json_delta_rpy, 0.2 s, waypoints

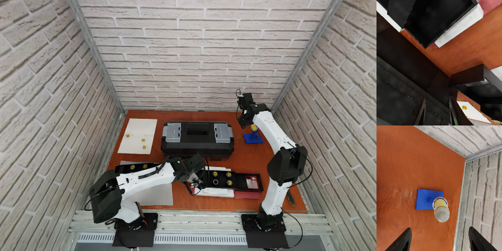R 473 -291 222, 49 -40 -77, 17 -83 54, 67. L 225 71 126, 52 -4 -85, -61 69 -40, 30. Camera -118 60 895, 63 0 -78, 1 -100 1

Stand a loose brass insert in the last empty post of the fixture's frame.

{"right": {"position": {"x": 0.1, "y": 0.2, "z": 0.1}}, "left": {"position": {"x": 0.6, "y": 32.6, "z": 7.6}, "rotation": {"roll": -12.9, "pitch": 1.0, "yaw": 9.5}, "grip": 0.33}}
